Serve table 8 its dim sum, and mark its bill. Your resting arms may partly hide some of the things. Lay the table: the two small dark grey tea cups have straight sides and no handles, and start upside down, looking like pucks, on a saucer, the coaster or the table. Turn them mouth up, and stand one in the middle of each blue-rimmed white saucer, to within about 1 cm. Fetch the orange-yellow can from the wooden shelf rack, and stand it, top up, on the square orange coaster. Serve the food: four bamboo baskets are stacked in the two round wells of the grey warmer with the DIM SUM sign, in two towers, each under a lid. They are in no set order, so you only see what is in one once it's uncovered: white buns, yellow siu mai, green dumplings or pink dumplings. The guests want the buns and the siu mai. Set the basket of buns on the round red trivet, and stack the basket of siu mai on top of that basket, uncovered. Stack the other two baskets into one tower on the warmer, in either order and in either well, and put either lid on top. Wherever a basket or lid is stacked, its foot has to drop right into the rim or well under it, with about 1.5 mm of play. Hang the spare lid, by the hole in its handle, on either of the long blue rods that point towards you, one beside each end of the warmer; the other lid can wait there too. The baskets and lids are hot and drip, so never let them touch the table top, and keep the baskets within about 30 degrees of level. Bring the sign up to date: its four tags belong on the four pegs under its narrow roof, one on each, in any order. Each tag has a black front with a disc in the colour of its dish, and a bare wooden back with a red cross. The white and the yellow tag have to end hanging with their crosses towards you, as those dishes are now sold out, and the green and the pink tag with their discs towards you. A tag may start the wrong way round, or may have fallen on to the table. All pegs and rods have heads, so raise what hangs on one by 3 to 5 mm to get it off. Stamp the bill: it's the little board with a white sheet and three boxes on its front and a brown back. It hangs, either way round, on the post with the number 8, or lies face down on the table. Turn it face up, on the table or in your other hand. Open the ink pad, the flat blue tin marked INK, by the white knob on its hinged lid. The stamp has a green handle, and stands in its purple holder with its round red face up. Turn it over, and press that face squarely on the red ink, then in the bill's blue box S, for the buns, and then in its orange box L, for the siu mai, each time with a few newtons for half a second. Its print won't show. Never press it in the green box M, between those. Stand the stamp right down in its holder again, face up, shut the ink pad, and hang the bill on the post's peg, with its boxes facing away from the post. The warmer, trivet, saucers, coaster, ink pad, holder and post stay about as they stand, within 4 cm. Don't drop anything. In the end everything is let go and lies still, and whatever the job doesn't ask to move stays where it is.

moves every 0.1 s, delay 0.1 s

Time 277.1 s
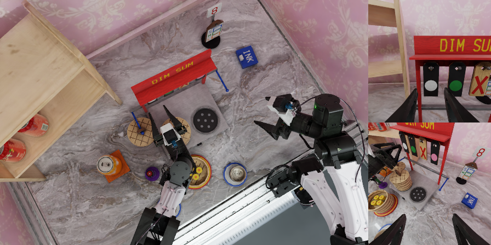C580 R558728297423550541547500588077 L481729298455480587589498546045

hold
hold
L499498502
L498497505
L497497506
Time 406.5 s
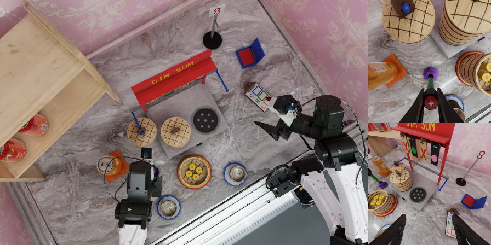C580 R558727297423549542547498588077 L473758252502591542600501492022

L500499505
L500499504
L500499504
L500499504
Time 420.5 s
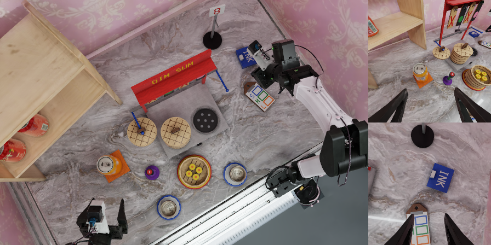C580 R567765338480593530576495565060 L448728233503550587600500497079

R531511436458493465516
R529517443465495470517
R527522451472496476509
R521522466482497484505
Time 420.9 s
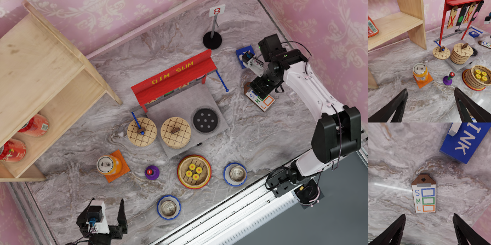C580 R572769325503600499571499570083 L448728233503550587600500497079

R515518477488498489500
R510517485492498493500
R507517488493498494500
R506515491494499495500
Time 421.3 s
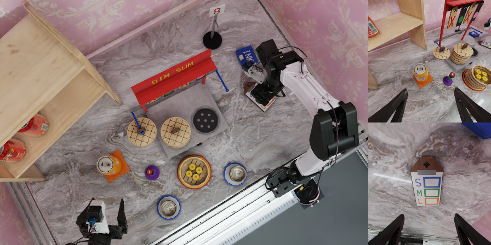C580 R575772321508599492571500570083 L448728233502550587600500497079

R504511494495499495500
R504508495496499496500
R503507495496499496500
R504507495496499496500
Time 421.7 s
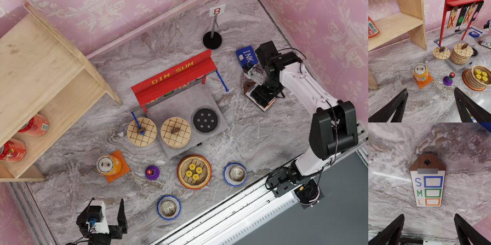C580 R575773321509599492571500570083 L448728233502550587600500497079

R503507494496499496500
R503507494496499496500
R503507494496499496500
R504507494496499496500
R504507494496499496500
R504507494496499496500
R503506495496499496500
R503506495496499496500
R502505495496499497500
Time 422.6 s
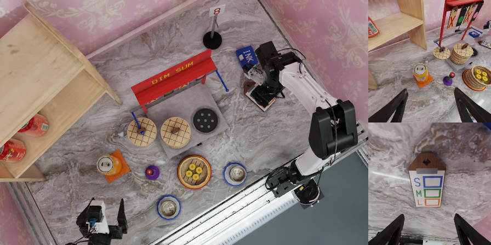C580 R576774321510599491571499570083 L448728233502550587600500497079

R502504495497499497500
R502504495497499497500
R502504495497499497500
R502504495497499497500
R502504495497499497500
R502504495497499497500
R502503495497499498500
R501502495497499498500
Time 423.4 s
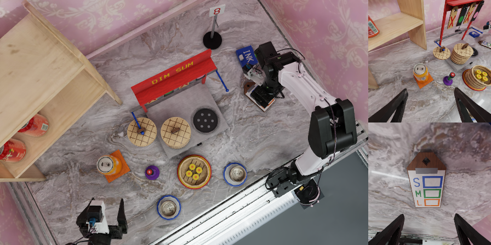C580 R576775320511599491570499571083 L448728233502550587600500497079

R501501496
R501500496
R501500497
R501500497
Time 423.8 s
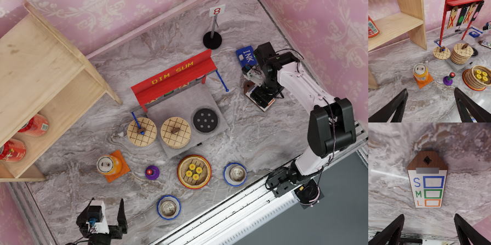C580 R576775320512599490570499571083 L448728233502550587600500497079

R501500497
R502511497
R502523497499500500500
R504528497
R504527500
R502518505503501501500
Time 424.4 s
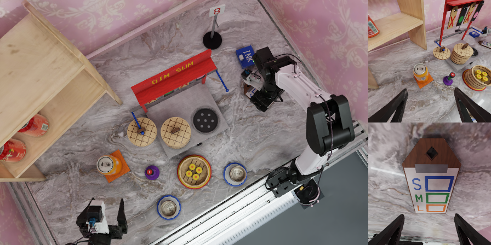C580 R577782317513598486570501571083 L448728233502550587600500497079

R500513507503500502500
R500510507503500501500
R501510505
R502507503
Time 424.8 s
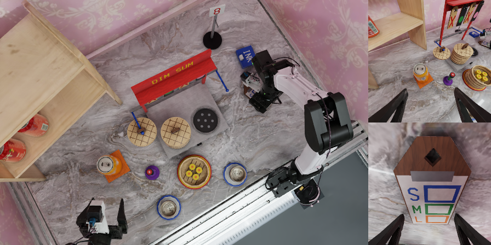C580 R577786317512599488570500572083 L448728233502550587600500497079

R502504503
R501502501500500500500
R500503499499500500500
R500503500499500500468
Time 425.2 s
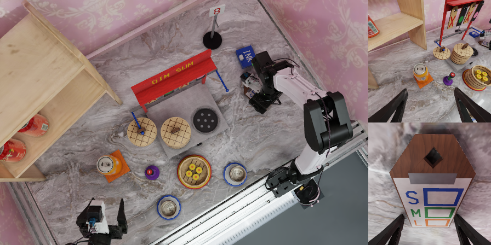C580 R577787317512599488570500572083 L448728233502550587600500497079

R501502500499500500468
R501503500499500500482
R500502500499500501488
R500502500499500501488
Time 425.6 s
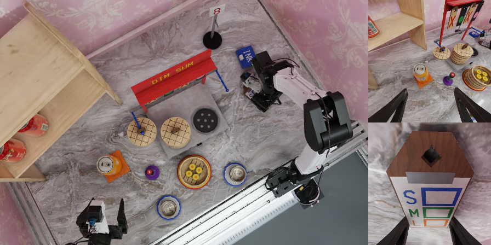C580 R577787317513598488570499572064 L448728233502550587600500497079

R500502500499500501488
hold
R500500501
R499478505502501502490
R497456509505502505490
R495447519516505512490
R494443528527509519490
R493448533534510523490
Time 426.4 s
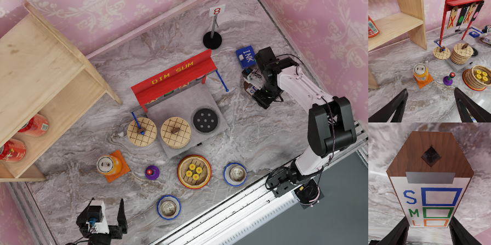C580 R577774322503600503573496568064 L448728233502550587600500497079

R490458537537511525490
R483465543538511527490
R477465550541511528490
R467467555543511528490
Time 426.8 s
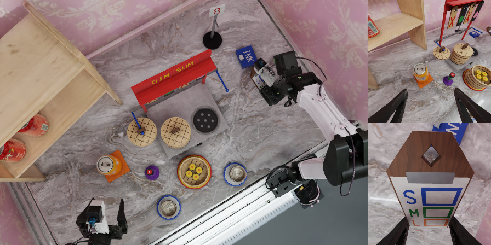C580 R576769327487595529580492560064 L448728233502550587600500497079

R459468558544510528490
R451476557541510526490
R445480556539509526490
R445481556538510525490
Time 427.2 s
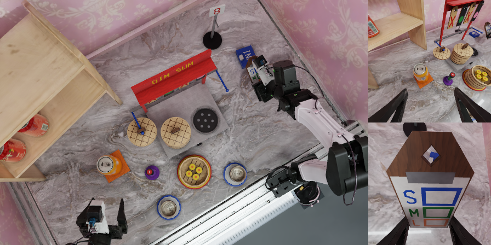C580 R565772336474579556585491552064 L448728233502550587600500497079

R448480554537511525490
R448468557540512527490
R445456561543512529490
R445457559544513530490
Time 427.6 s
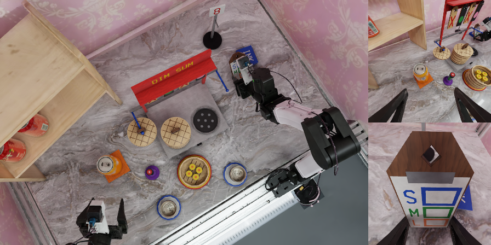C580 R550780346469561573589492545064 L448728233502550587600500497079

R445458556543513530490
R456458552536511526490
R471461545526509520490
R486462535518507515490
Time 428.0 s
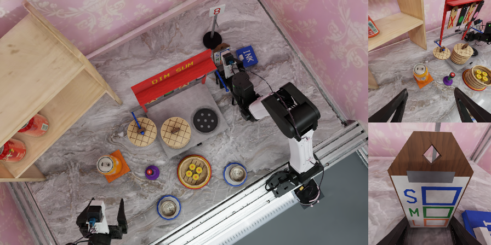C580 R534781360466532588593494537064 L448728233502550587600500497079

R492463527514505512490
R495467521511504511490
R496471520509503509490
R498474517508503509490
